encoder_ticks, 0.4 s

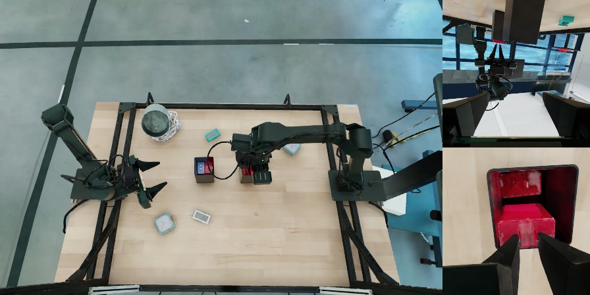R joints -5 110 91 -70 0 -10, 44 -101 129, 0 0 -100, 100 6 0, 15. L joints -51 30 0 17 -75 -21, -10 243 181, 40 -92 -6, 91 40 -14, 80. Camera -302 38 1056, 41 -1 -91, 0 -100 1
1990,3305,3086,1247,2047,1929,15,1467,2392,2048,2237,1191,1810,80

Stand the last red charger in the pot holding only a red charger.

1992,3314,3043,1299,2045,1933,0,1467,2392,2048,2237,1191,1810,80
